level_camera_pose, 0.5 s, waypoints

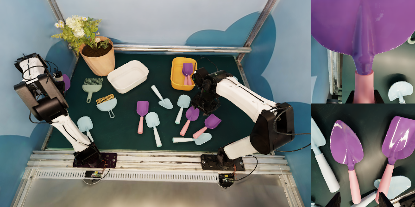R 235 701 410, 1 100 4, 78 2 -62, 48. L -483 707 482, 0 100 -2, 99 0 12, 22. Camera 820, 1 84 54, 100 -2 0
R559675353501600504578502438048 L379677370500600498599500512022

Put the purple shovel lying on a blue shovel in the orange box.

R560684332500600499562499422049 L379677370500600498599500512009
